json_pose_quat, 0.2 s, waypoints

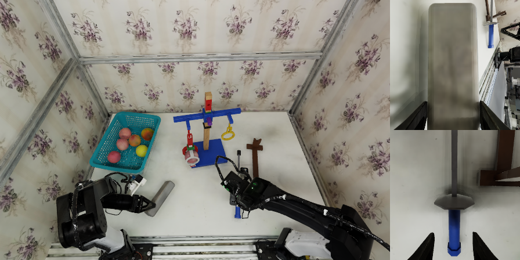R 187 -157 80, 31 -4 -95, -14 -99 0, 45. L 175 228 56, 6 -84 -54, -33 -53 78, 62. Camera -113 27 923, 63 0 -78, -2 -100 -1
{"right": {"position": [0.187, -0.157, 0.080], "rotation": [0.010, 0.985, -0.072, 0.159], "gripper": 0.045}, "left": {"position": [0.175, 0.228, 0.056], "rotation": [0.467, 0.868, -0.134, 0.107], "gripper": 0.062}}

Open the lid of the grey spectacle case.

{"right": {"position": [0.186, -0.156, 0.079], "rotation": [0.008, 0.985, -0.070, 0.159], "gripper": 0.046}, "left": {"position": [0.177, 0.230, 0.053], "rotation": [0.463, 0.869, -0.136, 0.109], "gripper": 0.092}}
